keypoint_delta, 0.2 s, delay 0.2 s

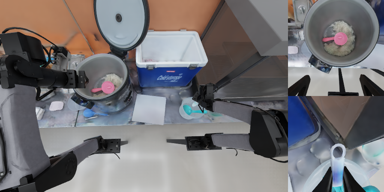R 424 684 290, 38 77 50, 83 -6 -55, 19. L -298 388 240, -3 88 47, 100 1 5, 92. Camera 882, 1 92 40, 100 -1 0

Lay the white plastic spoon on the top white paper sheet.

R502483493507508485498505490 L500500500505500500496500500
